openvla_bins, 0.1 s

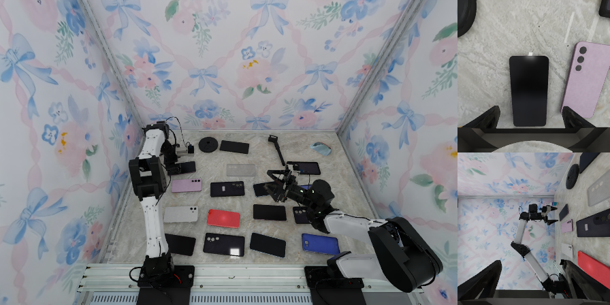R 150 104 779, -86 -39 31, -1 63 78, 91. L -251 56 1023, 25 59 77, 17 76 -63, 91. Camera 885, 0 -63 -78

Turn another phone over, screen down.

128 128 128 128 128 128 254 129 128 129 128 128 128 254
